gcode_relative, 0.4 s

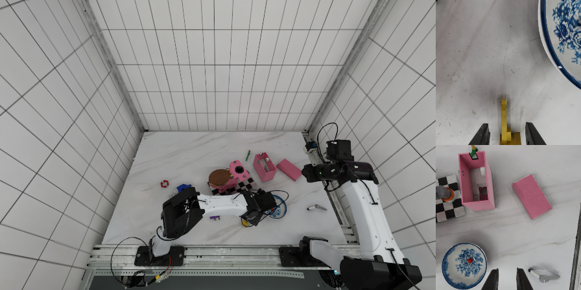R 268 -305 249, 51 11 -85, 19 -98 -1, 19. L 161 -87 44, 20 -16 -97, -58 -81 1, 35. Camera -119 57 882, 64 1 -76, 0 -100 0

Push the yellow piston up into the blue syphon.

T1 G91 G1 X0.0 Y0.0 Z0.0 A0.0 B-0.1 C0.0 S20.0
T2 G91 G1 X1.6 Y-1.1 Z-9.2 A0.0 B0.0 C0.0 S33.8
